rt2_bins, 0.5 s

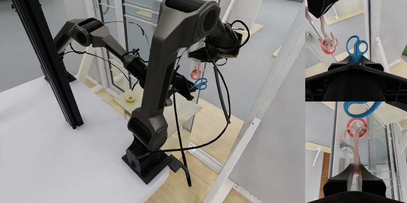R 434 -176 906, 52 64 -57, -78 63 0, 10. L 347 -204 810, 85 -27 -46, -38 -91 -17, 20. Camera -211 -528 1276, 53 53 -66, 71 -70 1

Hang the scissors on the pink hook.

0 128 128 128 128 128 128 255 135 139 134 129 125 134 210
